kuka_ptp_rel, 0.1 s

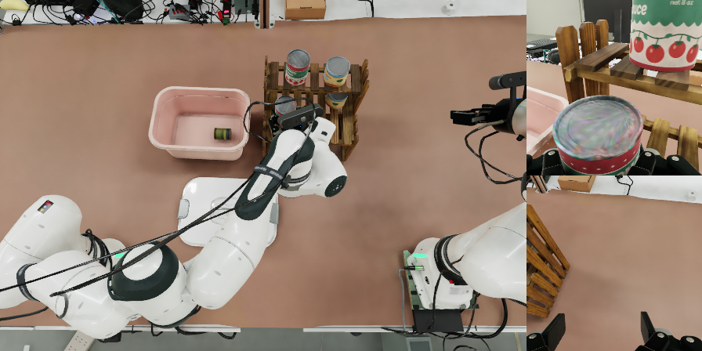R joints 37 -87 -37 -172 -51 120 26, 343 -510 350, 57 11 -82, 19 -98 0, 82. L joints 61 -75 -110 -90 2 129 -98, 450 -47 194, 86 33 -39, 36 -93 1, 62. Camera -78 6 1063, 33 1 -94, 0 -100 -1

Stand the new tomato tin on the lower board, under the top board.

R: GRIP(82.5)
L: PTP_REL {A1 1.97, A2 -0.30, A3 -0.19, A4 1.70, A5 0.10, A6 0.20, A7 0.39}
L: GRIP(22.0)
